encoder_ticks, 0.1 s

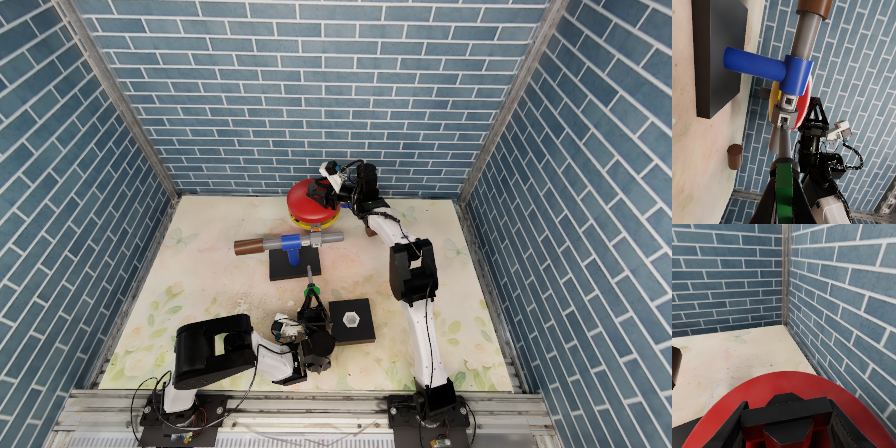R joints 16 141 120 11 -56 -11, 579 2 220, 30 95 -10, 95 -30 5, 54. L joints -74 117 45 65 -82 -111, 260 -6 129, 99 14 -2, -2 25 97, 9. Camera -108 -59 899, 63 -1 -78, 0 -100 2
2229,3654,3415,2170,1406,1920,54,1204,3375,2564,2793,1110,790,9

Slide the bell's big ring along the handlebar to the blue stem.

2249,3676,3442,2182,1416,1947,43,1204,3375,2564,2793,1110,790,0
